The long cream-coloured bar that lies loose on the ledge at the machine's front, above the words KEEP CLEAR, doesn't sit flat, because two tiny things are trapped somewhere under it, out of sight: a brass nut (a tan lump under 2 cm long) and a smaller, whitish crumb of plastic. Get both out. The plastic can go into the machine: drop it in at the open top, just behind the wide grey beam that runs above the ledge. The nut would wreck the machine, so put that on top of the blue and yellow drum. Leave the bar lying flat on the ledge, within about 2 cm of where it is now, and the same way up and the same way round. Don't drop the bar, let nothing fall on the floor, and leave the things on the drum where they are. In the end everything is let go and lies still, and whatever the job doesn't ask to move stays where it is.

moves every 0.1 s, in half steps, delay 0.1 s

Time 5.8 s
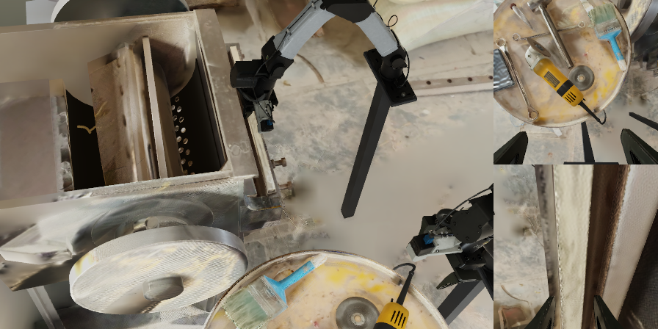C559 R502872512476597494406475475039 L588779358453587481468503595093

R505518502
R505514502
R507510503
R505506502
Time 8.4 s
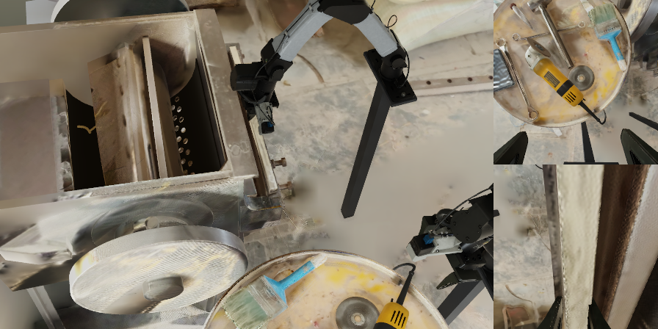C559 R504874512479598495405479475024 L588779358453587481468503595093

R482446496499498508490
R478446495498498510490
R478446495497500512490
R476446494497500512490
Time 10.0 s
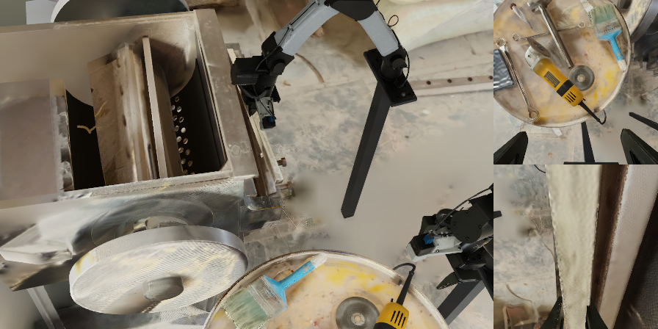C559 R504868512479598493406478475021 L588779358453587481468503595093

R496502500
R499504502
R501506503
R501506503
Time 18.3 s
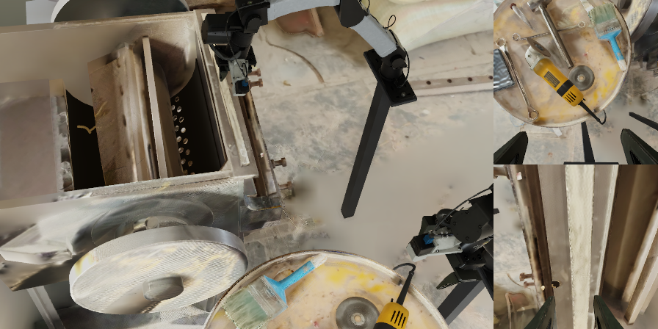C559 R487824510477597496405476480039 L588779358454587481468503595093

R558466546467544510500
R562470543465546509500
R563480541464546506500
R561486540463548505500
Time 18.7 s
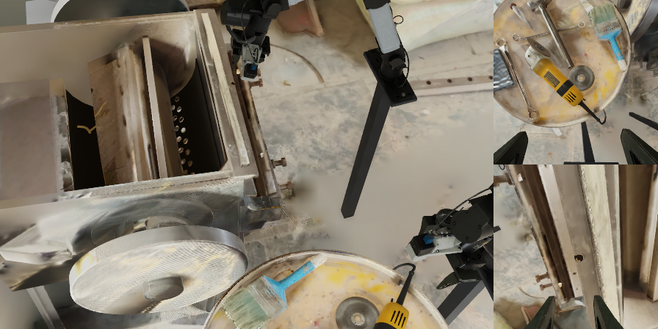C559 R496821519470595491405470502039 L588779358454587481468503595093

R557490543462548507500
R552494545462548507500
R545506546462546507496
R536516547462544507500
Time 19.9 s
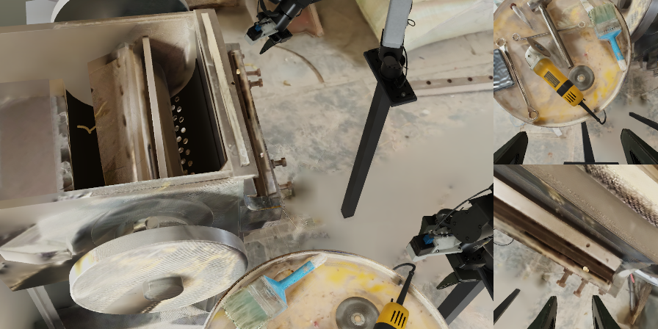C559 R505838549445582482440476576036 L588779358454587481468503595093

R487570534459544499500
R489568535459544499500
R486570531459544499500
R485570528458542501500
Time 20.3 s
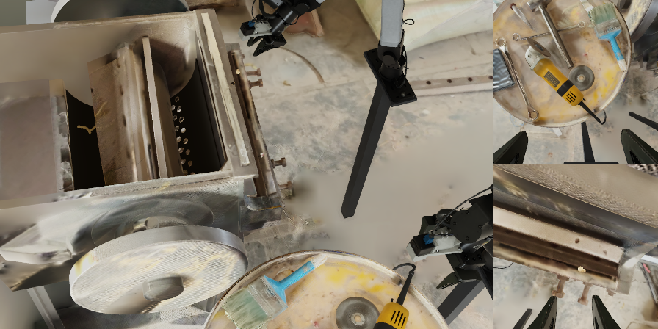C559 R501848556438577485459485590036 L588779358454587481468503595093

R483570519461534498500
R484568511467526496500
R488546501476518496500
R486536498481510498500
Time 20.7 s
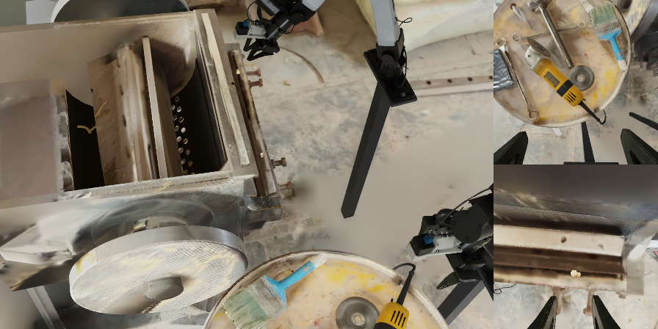C559 R499859560436575485473497596036 L588779358454587481468503595093

R479528497488506501500
R477530498490504502500
R475524498490502502500
R472514499492502503500
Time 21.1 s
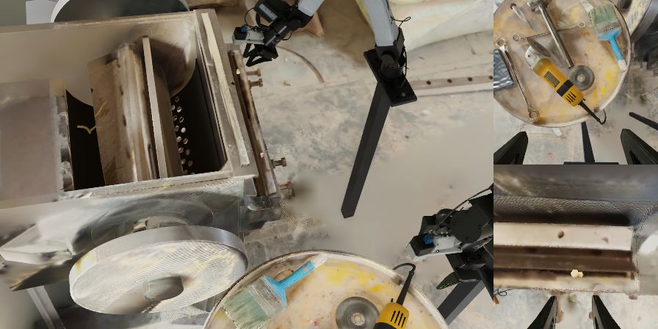C559 R498864560437576485476499597036 L588779358454587481468503595093

R472502499493500506500
R472498499495500506500
R473500497495500506500
R471504496493500506500
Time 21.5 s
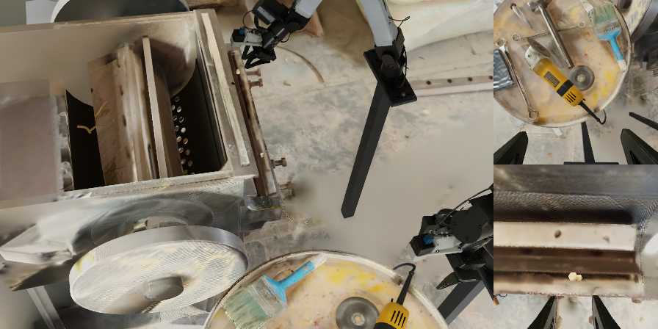C559 R497867560437576485476499597036 L588779358454587481468503595093

R474508495494500504500
R474504495494500504500
R476498494496500505500
R476494494495500506500
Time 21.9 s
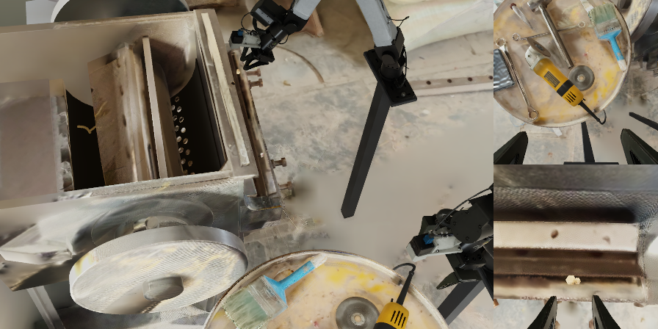C559 R496869561437576485476500597036 L588779358454587481468503595093

R479492493495500506500
R481494494494500504500
R482496492494500504500
R482496492494500504500
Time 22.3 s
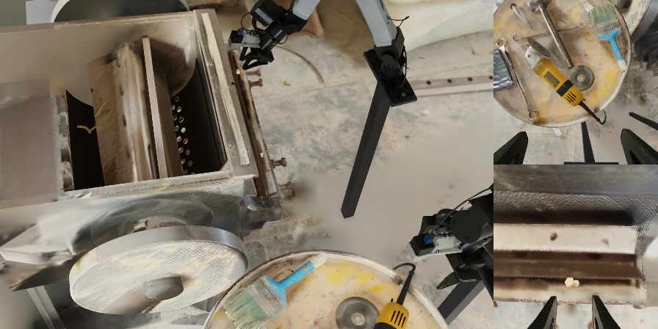C559 R495868561436575485477500597036 L588779358454587481468503595093

R486496492
R492496494
R494496495
R497498497
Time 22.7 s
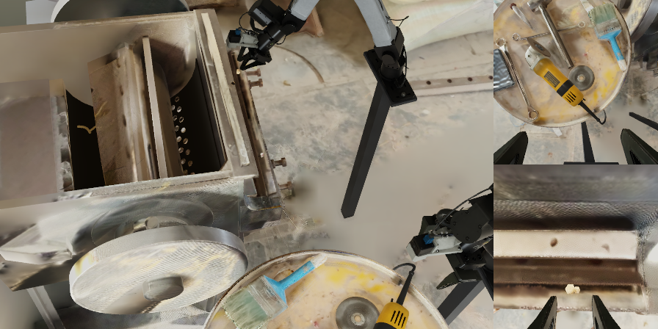C559 R493868560435574483477502597036 L588779358454587481468503595093

hold
hold
hold
hold
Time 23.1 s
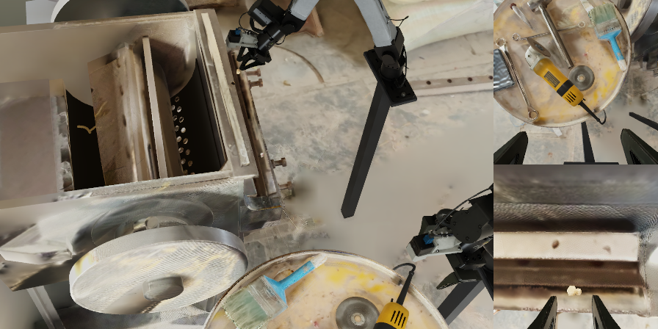C559 R493868560435574483477502597036 L588779358454587481468503595093

R495508498503500499500
R491518496502502496500
R493518497
R497518501
R498516505503504497500
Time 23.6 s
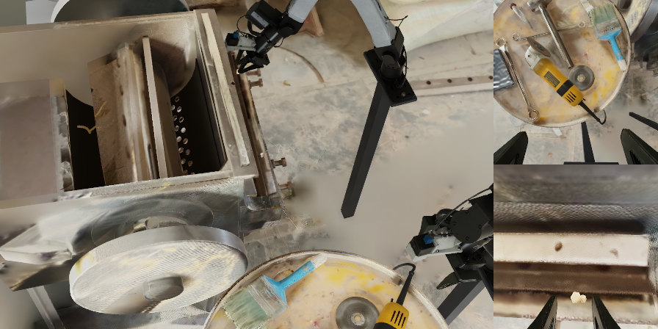C559 R492870558436574481476503597036 L588779358454587481468503595093

R497514507505504498500
R499516506505504498500
R499516508505504498500
R500516509503504497500
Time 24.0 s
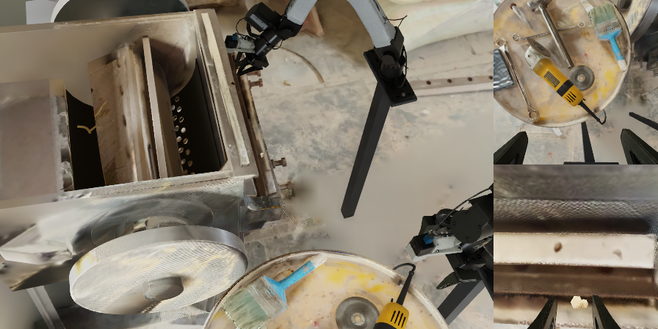C559 R491872558436574482476503597036 L588779358454587481468503595093

R502518510
R500518509
R501514507
R503508508
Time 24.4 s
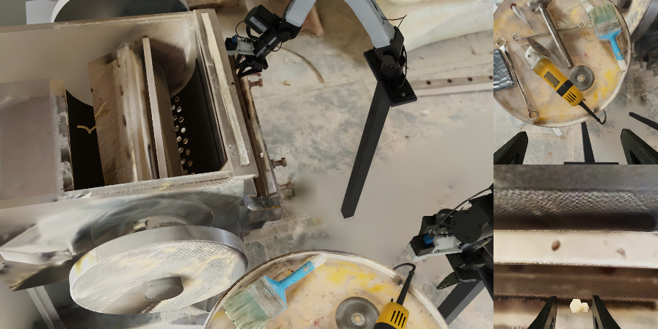C559 R491874558436574482476503597036 L588779358454587481468503595093

R506508507
R506508507
R506508507503504497500
R506508507
R506508507
R506508505
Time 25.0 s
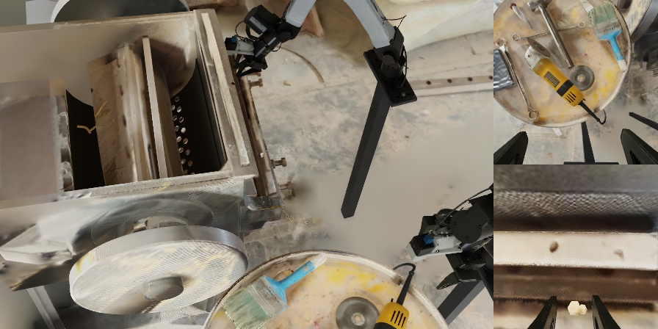C559 R490874558435574482476502597036 L588779358454587481468503595093

R507508503
R505508502
R506506501
R506506501
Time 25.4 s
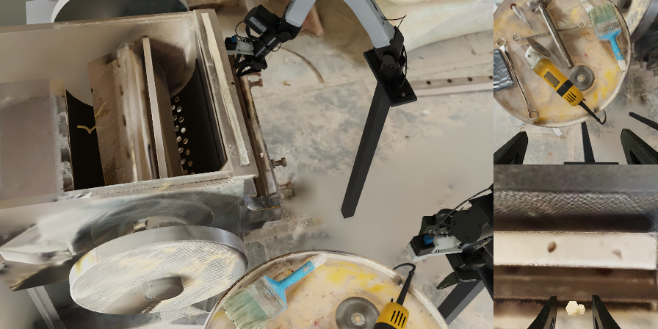C559 R490874559435574483477501597035 L588779358454587481468503595093

R506506501
R506506501
R506506501
R506506501
R506506501
R506506501
R506506501
R506506501
R504506500501500498495
R504506500501500498495
R505504498499500497492
R505504498499500497492
R505504498499500497492
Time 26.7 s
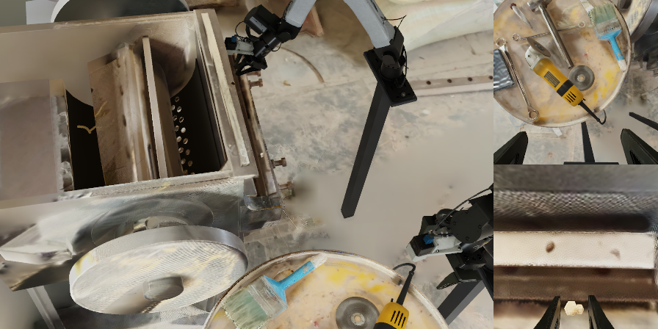C559 R490874559435574484477501597025 L588779358454587481468503595093

R505504498499500497492
R505504498499500497492
R505504498499500497492
R505504498499500497493
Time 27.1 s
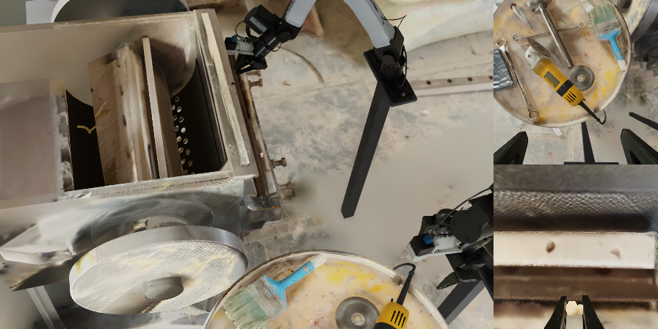C559 R490874559435574484477501597016 L588779358454587481468503595093

R503504497500500500495
R503504499500500500495
R505498498499500497506
R505490498
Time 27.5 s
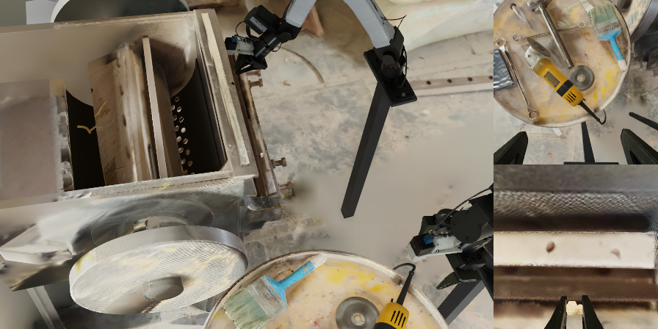C559 R490874559435574484477501597016 L588779358454587481468503595093

R506478501
R510468502
R512460503
R507452503502498505500
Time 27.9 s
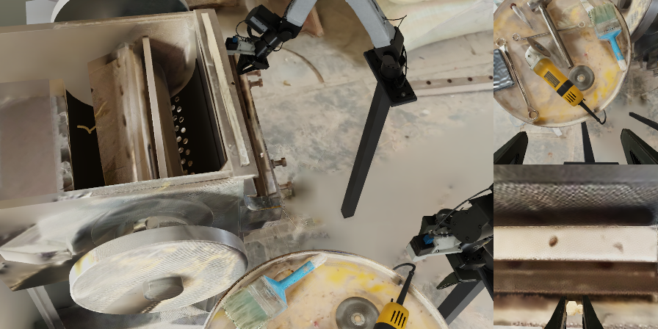C559 R494874558438577483478503597016 L588779358454587481468503595093

R496452505502498510500
R486454507501498512500
R479454508502496514500
R479454508502496514500
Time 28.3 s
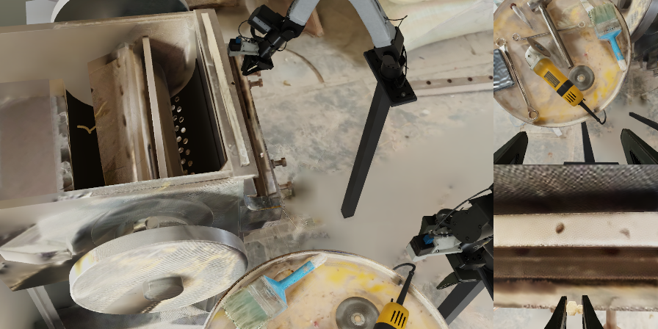C559 R496874557440578483478504597016 L588779358454587481468503595093

R479454508502498514500
R478454510503498512500
R476456509503498512500
R474460508503496512500
R478470505501496512500
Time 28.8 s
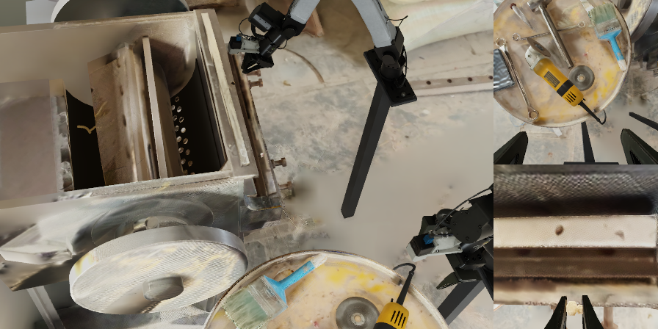C559 R496871558439578484478503598016 L588779358454587481468503595093

R481480503500498509500
R485486500499498506500
R486486498499498506500
R488490497
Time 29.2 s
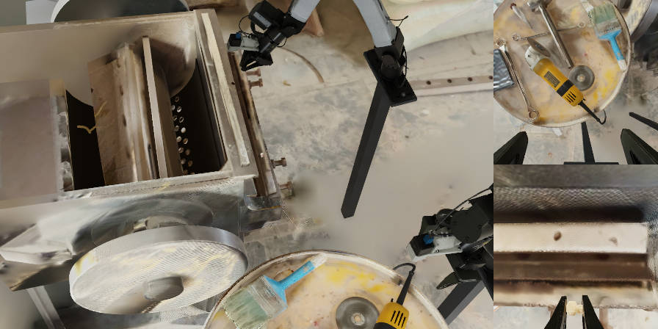C559 R495870559437576484478502597016 L588779358454587481468503595093

R493494497
hold
hold
hold
